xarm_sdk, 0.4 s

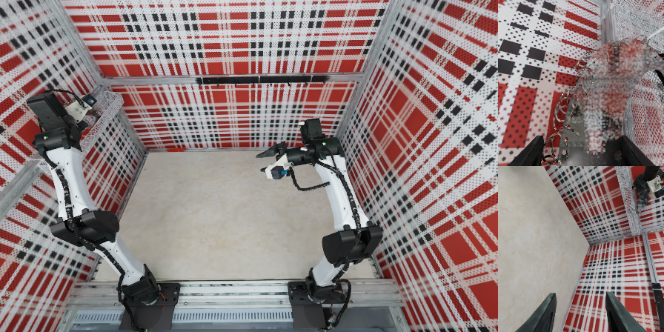R 327 -109 375, 14 91 -39, 47 29 83, 49. L 460 571 484, 73 65 -22, 5 -37 -93, 71. Camera -121 -71 894, 64 1 -77, 0 -100 -2
right.set_servo_cartesian([326.8, -109.5, 374.6, 115.1, -23.1, 161.1])
right.set_gripper_position(457)
left.set_servo_cartesian([460.2, 570.8, 484.0, -103.4, -17.9, -44.4])
left.set_gripper_position(657)

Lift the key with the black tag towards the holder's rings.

right.set_servo_cartesian([326.9, -109.2, 374.5, 115.0, -23.1, 161.2])
right.set_gripper_position(462)
left.set_servo_cartesian([459.9, 570.6, 484.0, -103.4, -17.9, -44.4])
left.set_gripper_position(781)
